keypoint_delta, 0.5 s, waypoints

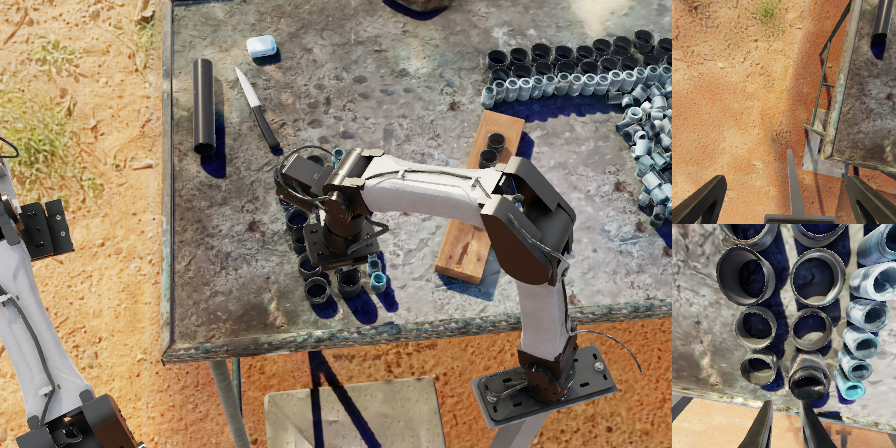R 4 1179 638, -8 100 3, 96 7 25, 22. L -403 959 550, -14 89 44, 95 0 31, 92. Camera 1255, 0 86 52, 100 0 0

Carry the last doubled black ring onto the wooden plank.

R495531502524504491515499489 L500500500500500500500500500
